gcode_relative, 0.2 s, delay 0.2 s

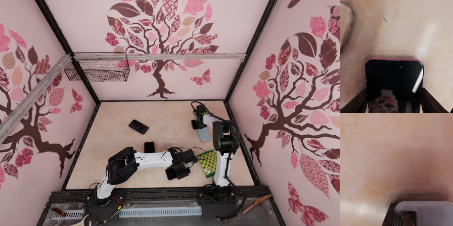R 459 -263 12, 35 6 -93, 16 -99 0, 6. L 142 -122 12, 7 -22 -97, -95 -30 0, 70. Camera -127 -41 893, 64 -2 -77, -3 -100 0

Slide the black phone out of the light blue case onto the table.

T1 G91 G1 X1.0 Y0.1 Z2.9 A0.0 B-0.5 C0.0 S18.0
T2 G91 G1 X1.6 Y-1.9 Z4.1 A-0.4 B-0.4 C0.1 S87.8
